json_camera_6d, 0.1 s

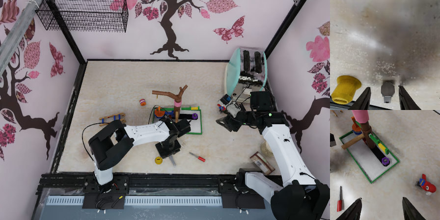R 254 31 829, -51 -1 86, 64 -67 38, 60. L 18 214 909, 4 62 79, 90 -37 24, 41. Camera 918, 0 -49 -87
{"right": {"position": [0.254, 0.031, 0.829], "rotation": [-0.568, -0.746, -0.346, 0.642, -0.665, 0.380], "gripper": 0.060}, "left": {"position": [0.018, 0.214, 0.909], "rotation": [-0.437, -0.697, 0.569, 0.898, -0.369, 0.238], "gripper": 0.041}}

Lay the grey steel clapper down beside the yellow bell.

{"right": {"position": [0.254, 0.030, 0.829], "rotation": [-0.568, -0.746, -0.347, 0.642, -0.666, 0.380], "gripper": 0.061}, "left": {"position": [0.022, 0.213, 0.912], "rotation": [-0.442, -0.696, 0.566, 0.896, -0.379, 0.233], "gripper": 0.041}}
